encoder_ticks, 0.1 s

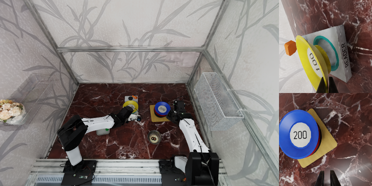R joints 0 70 48 -40 0 34, 296 -310 122, 47 -1 -88, -51 -82 -27, 12. L joints -48 107 62 -4 -26 67, 362 15 73, 71 -14 -69, -66 19 -73, 3. Camera -107 -85 905, 63 1 -78, 1 -100 -1
2045,2845,2596,1594,2046,2432,12,1501,3260,2748,2000,1752,2805,3

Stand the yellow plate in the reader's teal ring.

2045,2845,2596,1594,2046,2432,12,1492,3276,2769,2006,1722,2788,0
